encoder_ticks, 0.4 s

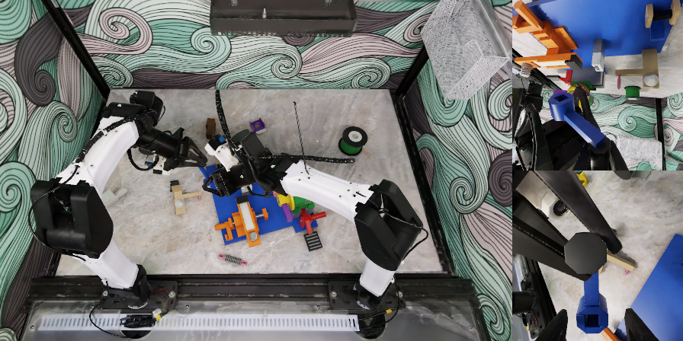R joints 49 105 75 -16 -26 20, 268 112 159, 10 77 -64, 68 -52 -52, 50. L joints -6 100 84 -70 49 -102, 312 138 199, -3 -75 -66, 100 2 -8, 15. Camera -90 0 890, 48 -1 -88, 0 -100 1
2601,3245,2905,1871,1751,2270,50,1980,3180,3000,1255,2601,883,15

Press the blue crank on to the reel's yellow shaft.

2603,3246,2917,1872,1757,2274,50,1980,3180,3000,1256,2601,883,0
